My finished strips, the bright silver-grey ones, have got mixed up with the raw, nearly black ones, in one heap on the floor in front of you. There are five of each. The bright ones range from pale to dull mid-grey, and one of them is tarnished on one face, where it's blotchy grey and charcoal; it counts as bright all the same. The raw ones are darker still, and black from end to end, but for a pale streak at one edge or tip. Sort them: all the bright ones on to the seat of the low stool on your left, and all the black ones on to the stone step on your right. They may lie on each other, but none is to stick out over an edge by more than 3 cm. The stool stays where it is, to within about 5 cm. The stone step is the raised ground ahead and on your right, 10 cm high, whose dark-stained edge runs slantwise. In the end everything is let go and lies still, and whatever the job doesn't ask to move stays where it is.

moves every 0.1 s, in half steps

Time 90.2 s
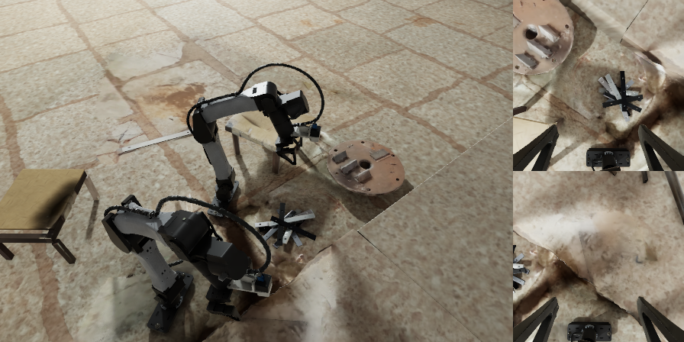C547 R495706334547587487471501404093 L538708463544589485471498404093

R511508524501500502460 L499494517503500503500
R525514547501502502460 L496486537507500508500
R533524567503502503467 L493498554510500514500
R533524569502508501487 L490512564513502517500
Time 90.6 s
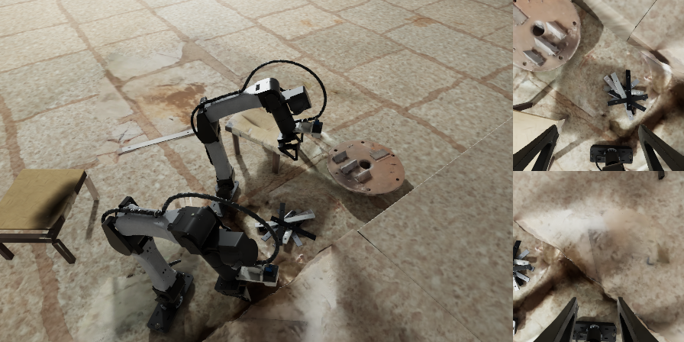C547 R499709343545589490475502403045 L539708469541590489473500404093

R531524562500514500493 L481532562515504523500
R532524559500516500500 L481538562518504524500
R534524557500516500500 L481544562518506526500
R538526556502516499500 L481550562519504528500
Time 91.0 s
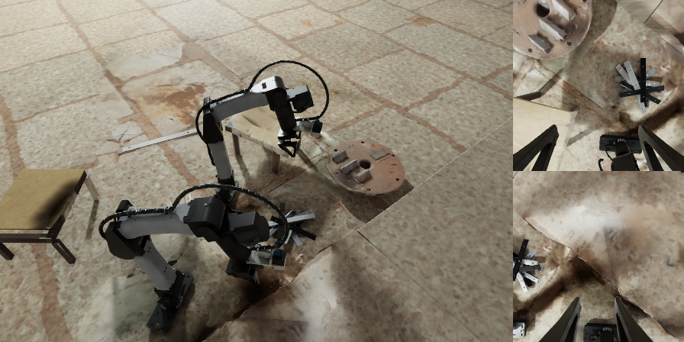C547 R504714355544589491475502403041 L538713479532595496474504403093

R540532557501516502500 L481554562517504530500
R539534559501516502500 L481554562516504531500
R539534559501516502500 L481554562511504528500
R538534557501516502500 L481552562506506527500
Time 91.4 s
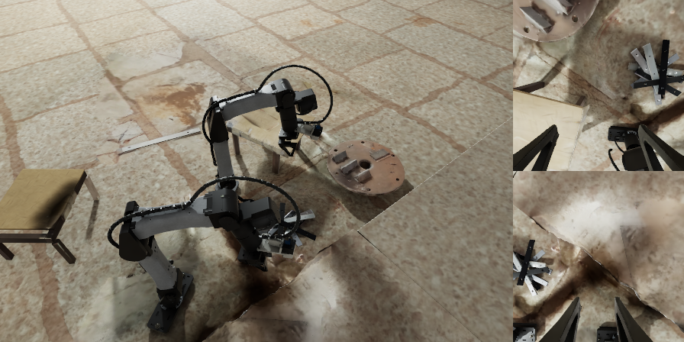C547 R510720367541591491473502404041 L537722488520598501474506404093

R538534557501516502500 L483536541504506520500
R539534559501514502500 L489520520502508512500
R539532561500514500500 L490506503502508506500
R539528561500514500500 L492502500501506504500
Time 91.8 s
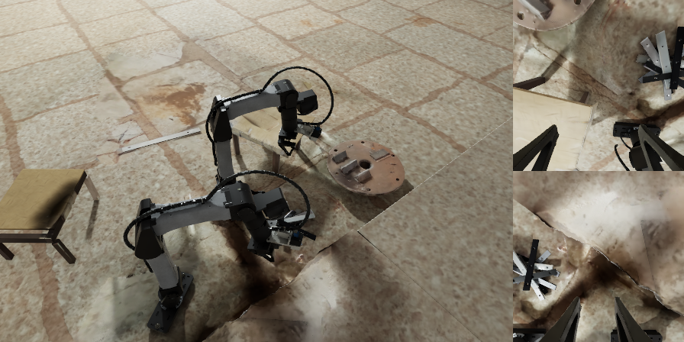C547 R514726376537592490470502405041 L536725493515599502473506404093

R542524563501512498500 L491502498499504504500
R544518562501512496500 L489502499
R544518564501512496500 L491502498
R544518564501512496500 L493502498
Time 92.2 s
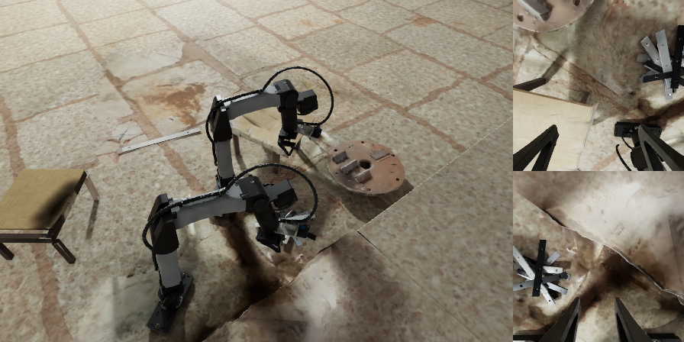C547 R521733389534593490468502405041 L537725493515599503471507404093

R545522566501510498500 L493502498
R542524565501510498500 L494502500
R542526565499510498500 L496502499
R540526565499510498500
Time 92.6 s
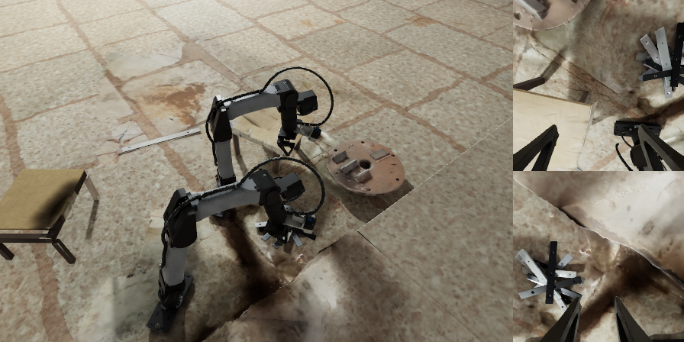C547 R527739401532594491466503406041 L536725492514599502471506405093

R540528565500510500500
R540528563500510500500
R537530562500508500500
R533534561499508502500
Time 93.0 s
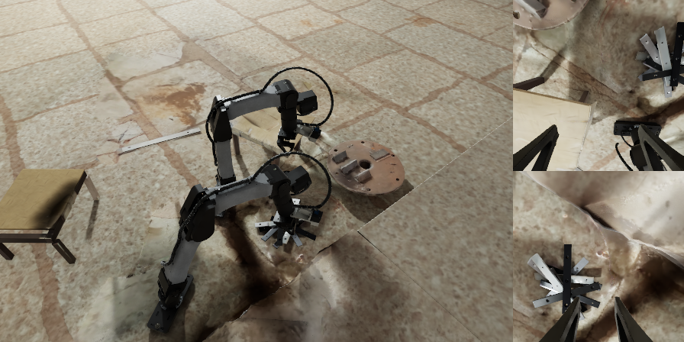C547 R534745413532594492464504407041 L536725492513599502471506405093

R531536562497508505500
R529538560497508505500
R513528538495506506500
R506528527495506506500
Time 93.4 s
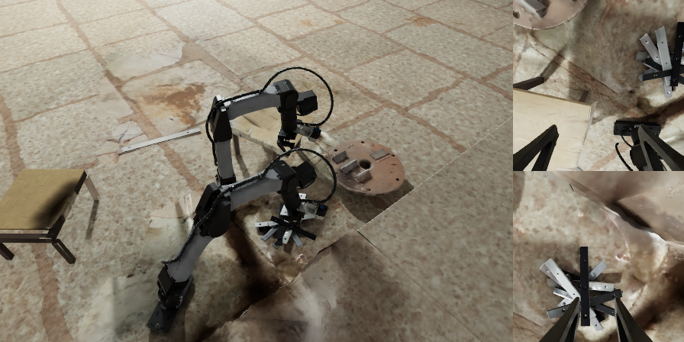C547 R540751423531595493462505408041 L536725492513599502471506404093

R505524524495506506500
R511524528495504506500
R504522522495504506500
R498524515493502506500
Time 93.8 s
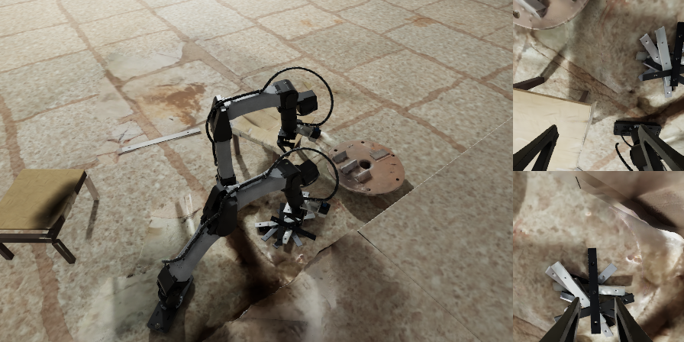C547 R543755428531595493461506408041 L536725492513599502471506404093

R492522509493502506500
R496520507495502504500
R496520507495502504500
R498520509495502504500
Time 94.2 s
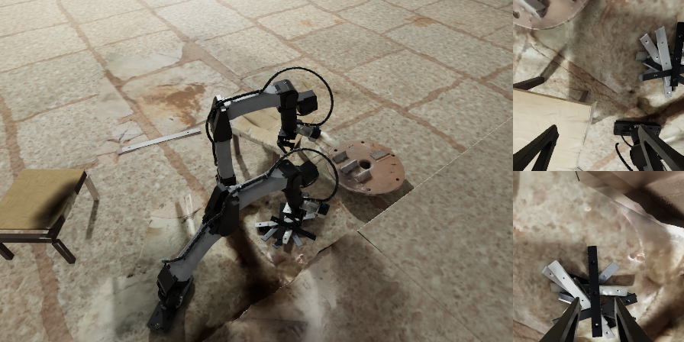C547 R542757429529595492461505408041 L536725492513599502471506404093

R501520510
R501520510
R498516507
R497512503
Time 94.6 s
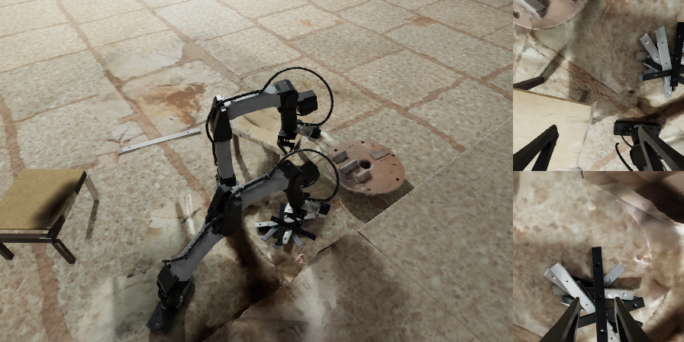C547 R544759431530595493460505408041 L536725492513599502471506404093

R494508500
R493506496
R493506496
R493506496495502504500
R493504496
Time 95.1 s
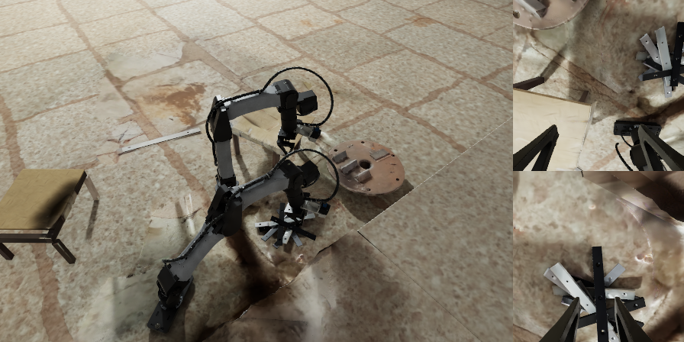C547 R544760431529595492460505408041 L536725492513599502471506404093

R495504497
R496502495
hold
hold
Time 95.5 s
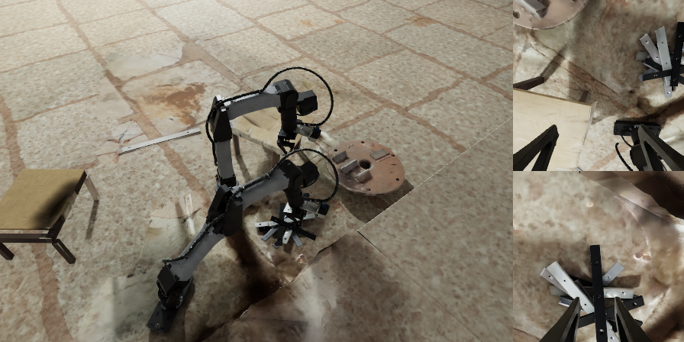C547 R543760431528596491460503409041 L536725492513599502471506404093

hold
hold
hold
R498518501502496501500
R499538502504494505500
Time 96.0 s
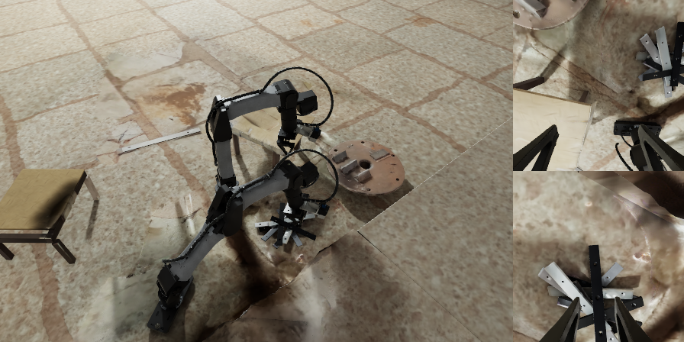C547 R542763430527596489460501409041 L536725492513599502471506404093

R495554504504490507500
R501542510510488505500
R504526513511490503500
R505516515513490500500
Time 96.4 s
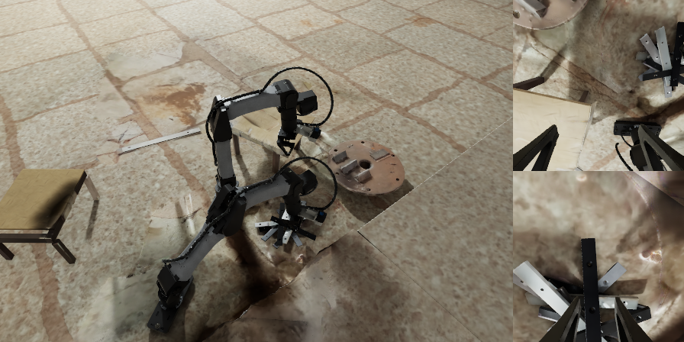C547 R541771431523597490463499407041 L536725492513599502471506404093

R505516515513490500500
R499522511511490503500
R501512510511492503500
R505500509511492501500
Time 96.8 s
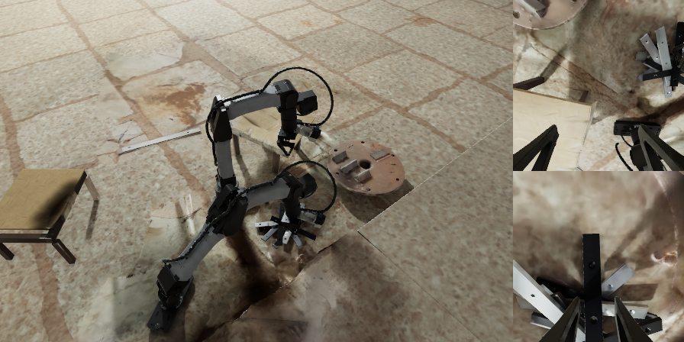C547 R540775432521597492465500406041 L536725492513599502471506404093

R506498507510494499500
R501504504508496500500
R499508502506496500500
R499504504508496498500
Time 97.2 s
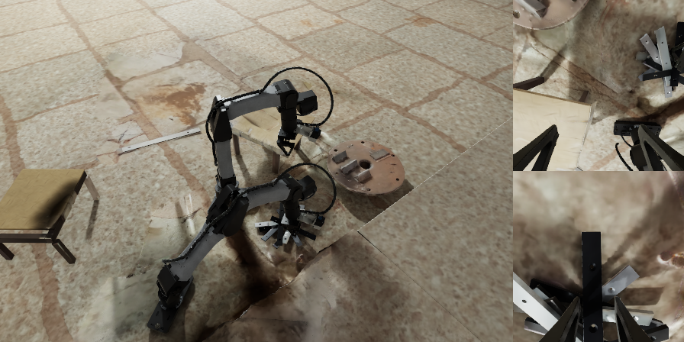C547 R539778432520598493466500406041 L536725492513599502471506404093

R502498506508496498500
R502492506508496498500
R505482509510496497500
R505482509510496497500
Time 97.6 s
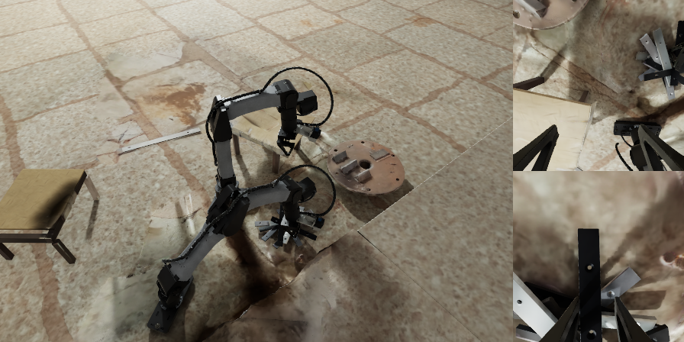C547 R539780431520598492466499406041 L536725492513599502471506404093

R505482509510496497500
R505482509510496497500
R503482510508498498500
R503482510508498498500
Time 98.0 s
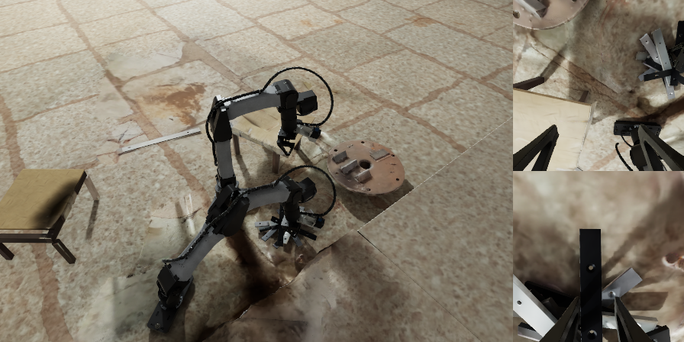C547 R539780432520598494467501406041 L536725492513599502471506404093

R502484508505498496500
R504486505
R502492501
hold
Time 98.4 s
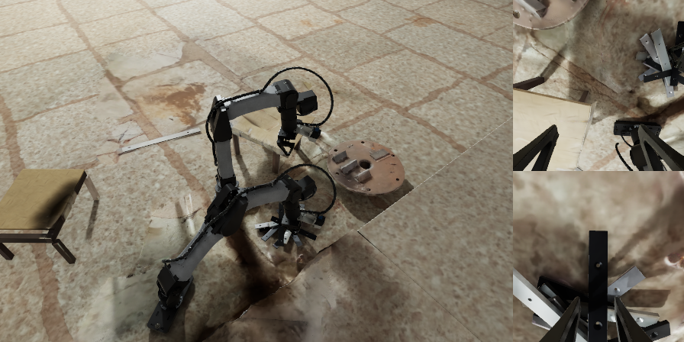C547 R540778433522598498468505406041 L536725492513599502471506404093

R496502495
R496502495
R496502495
R498502494
R498502494
R499502496
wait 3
R499502498498502501472
R499502498498502501472
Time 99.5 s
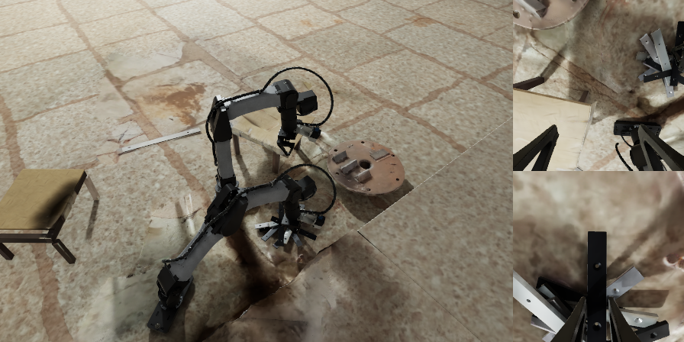C547 R540778433522598497467504406025 L536725492513599502471506404093

R499502498500502500485
R500500500500502500493
R501502502500500500493
R501502502500500500492
R502494499
R502486499500500500479
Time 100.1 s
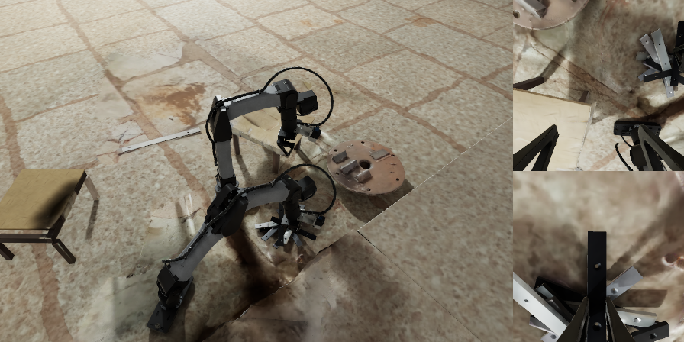C547 R540778432522598496467504406021 L536725492513599502471506404093

R502468501502500501490
R501450504505500503490
R502424499510500505490
R498412492514500511490
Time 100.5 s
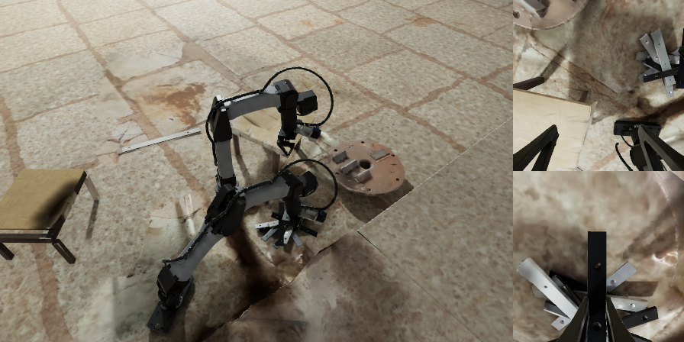C547 R540770433521598498467505406021 L536725492513599502471506404093

R489410472513500515490
R483414457513498517490
R474428447510496518490
R471426446511494516490
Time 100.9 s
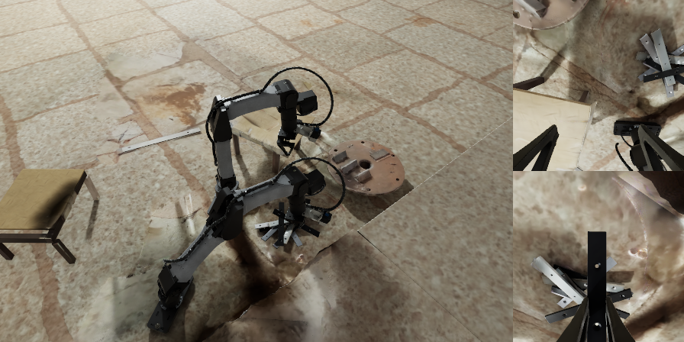C547 R540760425515599501464506407021 L536725492513599502471506404093

R480438468511492509490
R487454491509492503490
R492472507509492502490
R493482511507494502490
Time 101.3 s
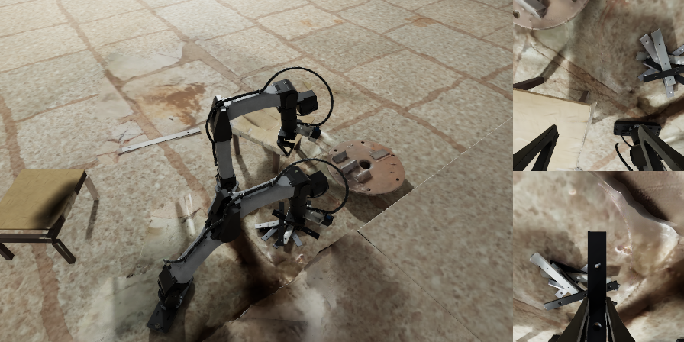C547 R539755421512599503465507407021 L536725492513599502471506404093

R495484512508496500490
R497484511508496498490
R498488509506496498490
R500488506
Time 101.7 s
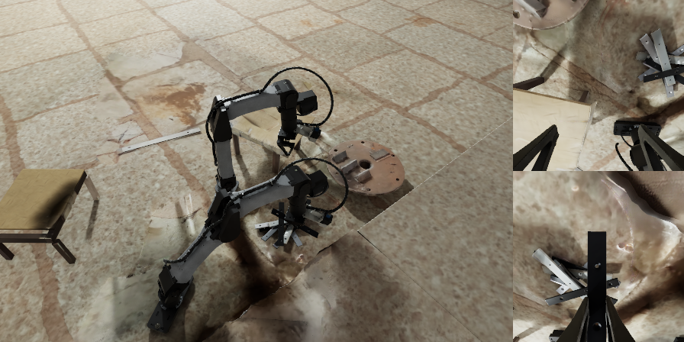C547 R538753421511599505466509406021 L536725492513599502471506404093

R501492504
R503496503
R503496503
R502496501
R502496501
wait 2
R501486477499494498490
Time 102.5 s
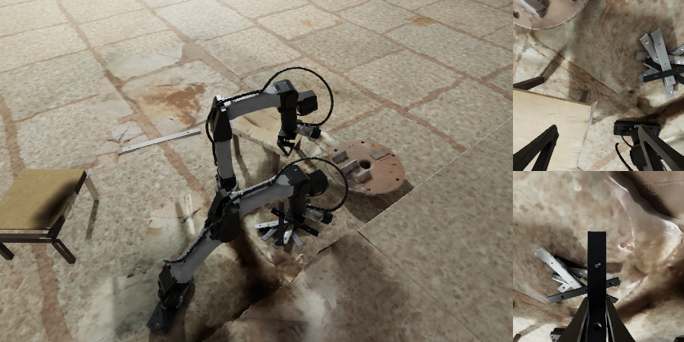C547 R538753422512599506467510406021 L536725492513599502471506404093

R501474454499488498490
R498472430499482498490
R496482411498478499490
R498496404498474499490
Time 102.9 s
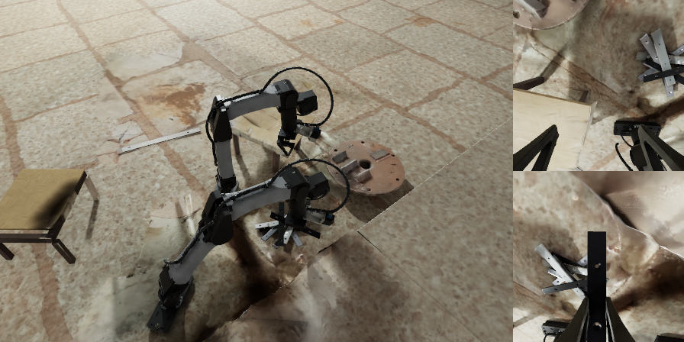C547 R537746412514599508475511404021 L536725492513599502471506404093

R501506412498470499490
R503510420498468499490
R504512422498466499490
R503512420499466498490
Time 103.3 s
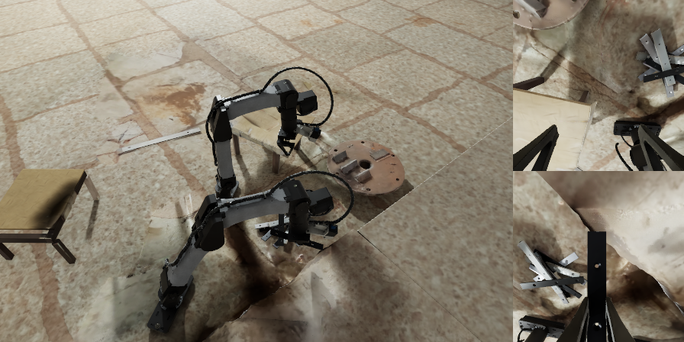C547 R538744398515599508488510401021 L536725492513599502471506404093

R500512416499466498490
R500512416499466498490
R501512418499466498490
R499514421499466498490
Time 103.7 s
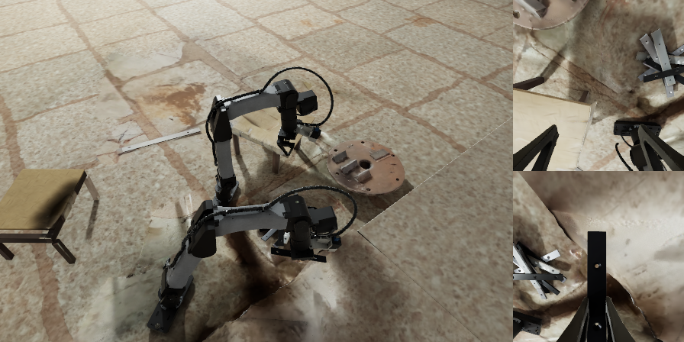C547 R538743383517598509501509400021 L536725492513599502471506404093

R497516421499466498490
R497518420499466498490
R497518421499464498490
R497518421499464498490
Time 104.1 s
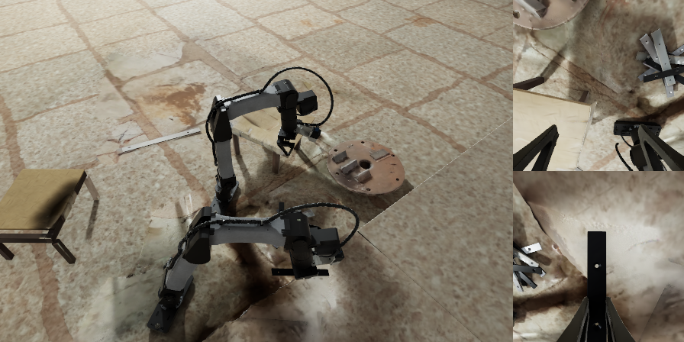C547 R538743369518598510515508401021 L536725492513599502471506404093

R495520422501464498490
R495522422501464498490
R493522423501466498490
R496524424501466498490
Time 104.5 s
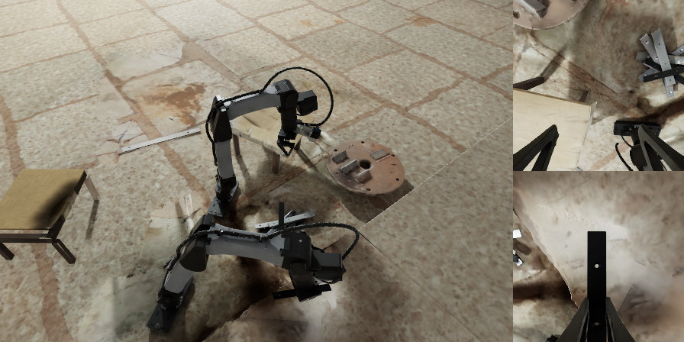C547 R538743354519597511529505404021 L536725492513599502471506404093

R497526426501464498490
R498530425501464498490
R502534424504464499490
R505542425504466499490
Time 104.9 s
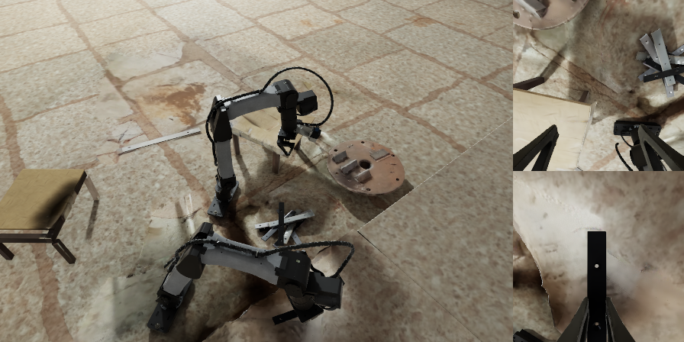C547 R537742340523597512542501409021 L536725492513599502471506404093

R505552425504466501490
R500564429506466505490
R503564434506466505490
R503558455507472504490
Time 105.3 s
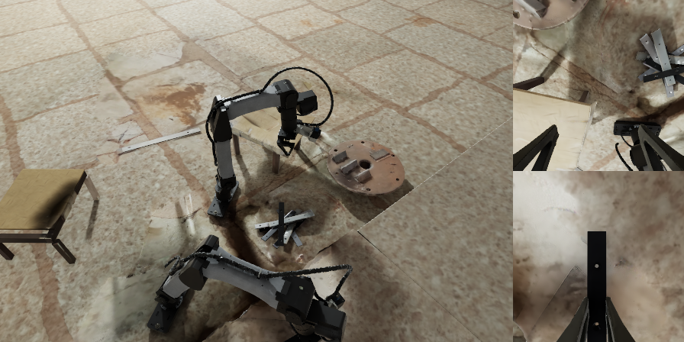C547 R538745327524596512554497416021 L536725492513599502471506404093

R501558468507478504490
R499560477510482505490
R502562479510486505490
R501564477511490507490
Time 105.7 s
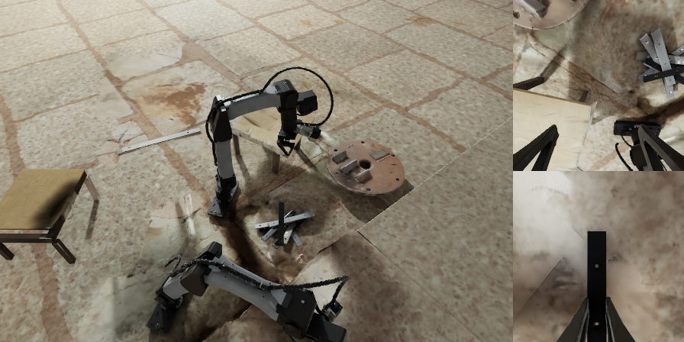C547 R537748322523596514561497421021 L536725492513599502471506404093

R501558483510492505490
R503554489510494505490
R505554494510496505490
R503558497511498507490
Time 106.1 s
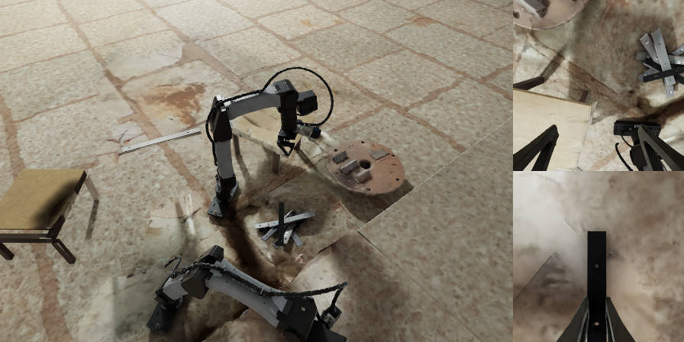C547 R537750320523596513563495423021 L536725492513599502471506404093

R501564498511500507490
R499568496513500509490
R495566497513500509490
R494562502514500511490
